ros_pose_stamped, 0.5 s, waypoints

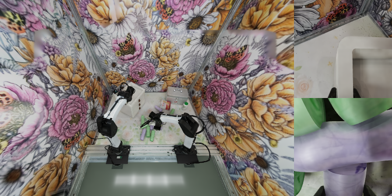R 205 -62 20, -1 0 -100, 96 -26 -1, 48. L 388 309 263, 44 59 -68, 86 -50 11, 17. Camera -128 55 901, 65 -1 -76, -1 -100 1
right_pose: {position: {x: 0.2055, y: -0.0618, z: 0.0196}, orientation: {x: -0.795, y: -0.607, z: 0.003, w: 0.001}}
right_gripper: {position: 0.0479}
left_pose: {position: {x: 0.3875, y: 0.3093, z: 0.2628}, orientation: {x: -0.783, y: -0.475, z: -0.372, w: 0.152}}
left_gripper: {position: 0.0172}

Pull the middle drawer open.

right_pose: {position: {x: 0.2162, y: -0.0553, z: 0.0646}, orientation: {x: -0.797, y: -0.604, z: 0.003, w: 0.000}}
right_gripper: {position: 0.0417}
left_pose: {position: {x: 0.3871, y: 0.3101, z: 0.2626}, orientation: {x: -0.782, y: -0.473, z: -0.375, w: 0.152}}
left_gripper: {position: 0.0031}
